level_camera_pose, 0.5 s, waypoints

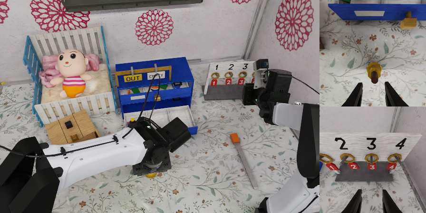R 317 616 623, -4 47 88, 100 -1 5, 33. L -30 676 357, -7 94 34, 98 1 18, 36. Camera 745, 0 76 66, 100 0 0
R579654406496547588600499505033 L492669339493594534598501518036

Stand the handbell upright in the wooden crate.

R579654406496547588600499505034 L493675341494594534599500517037
